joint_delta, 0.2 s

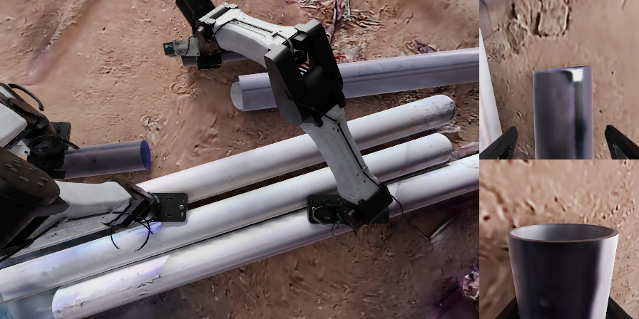R joints 40 152 122 -34 4 -61, 466 132 47, 38 24 -89, 90 13 42, 69. L joints 49 87 38 -29 -22 -44, 122 489 94, -17 39 -91, 98 12 -13, 93. Camera 18 32 687, 18 -2 -98, 1 -100 2

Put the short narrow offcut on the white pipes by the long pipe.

R499515498514500495459 L506551464595502496501
